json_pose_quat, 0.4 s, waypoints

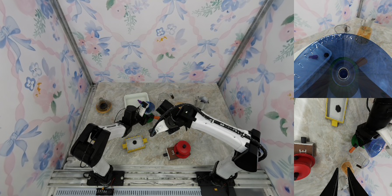R 235 -20 200, 34 18 -92, 80 45 39, 21. L 369 81 108, 66 -60 -45, -67 -74 0, 58. Camera -120 83 879, 63 0 -78, 0 -100 1
{"right": {"position": [0.235, -0.020, 0.200], "rotation": [0.102, 0.496, 0.846, 0.169], "gripper": 0.021}, "left": {"position": [0.369, 0.081, 0.108], "rotation": [0.191, 0.794, -0.305, 0.491], "gripper": 0.058}}

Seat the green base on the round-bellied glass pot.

{"right": {"position": [0.227, -0.040, 0.208], "rotation": [0.056, 0.548, 0.812, 0.192], "gripper": 0.022}, "left": {"position": [0.395, 0.049, 0.178], "rotation": [0.145, 0.810, -0.219, 0.525], "gripper": 0.018}}
